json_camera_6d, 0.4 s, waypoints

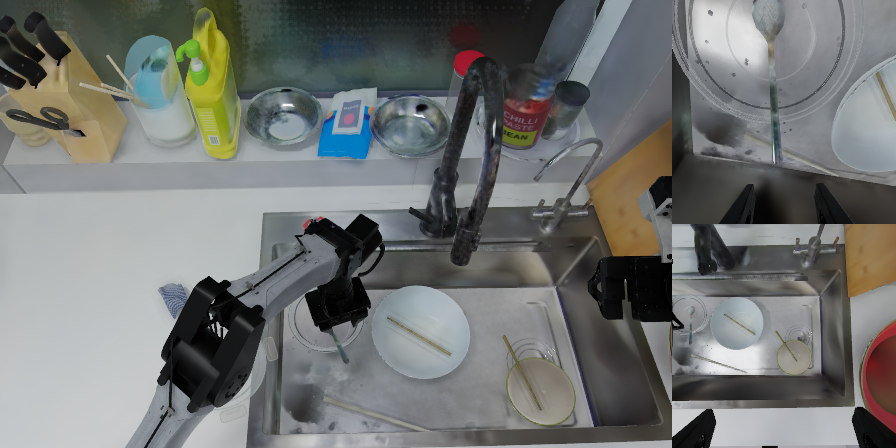R 353 73 611, -1 9 100, 100 -1 2, 95. L 10 187 961, 9 66 75, 95 -29 14, 42. Camera 858, 0 -54 -84
{"right": {"position": [0.353, 0.073, 0.611], "rotation": [-0.013, -0.996, 0.092, 1.000, -0.012, 0.015], "gripper": 0.095}, "left": {"position": [0.010, 0.187, 0.961], "rotation": [-0.310, -0.694, 0.650, 0.947, -0.290, 0.142], "gripper": 0.042}}

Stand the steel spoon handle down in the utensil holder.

{"right": {"position": [0.353, 0.073, 0.611], "rotation": [-0.013, -0.996, 0.092, 1.000, -0.012, 0.015], "gripper": 0.095}, "left": {"position": [0.005, 0.198, 0.962], "rotation": [-0.324, -0.667, 0.670, 0.944, -0.277, 0.181], "gripper": 0.042}}
